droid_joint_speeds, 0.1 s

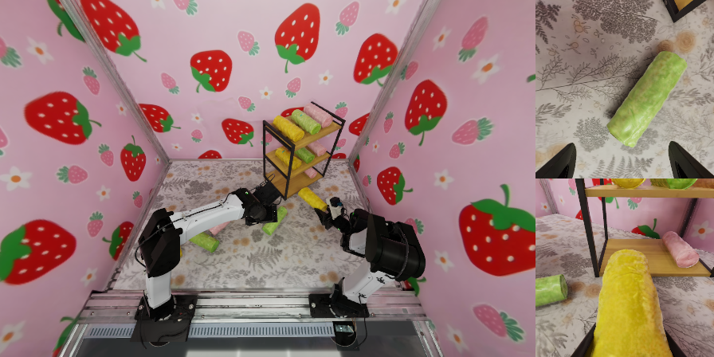R joints -20 101 21 56 -52 -20, 359 -299 90, 81 53 -25, 55 -83 1, 41. L joints -51 116 94 -50 -6 -51, 302 -41 107, 28 -18 -94, -1 -98 18, 83. Camera -52 -56 799, 64 0 -77, -1 -100 0

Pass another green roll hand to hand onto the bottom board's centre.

[-0.09, 0.37, 0.28, 0.08, -0.12, 0.05, 0.83, -0.12, -0.05, -0.42, 0.52, -0.04, 0.91, 0.11]
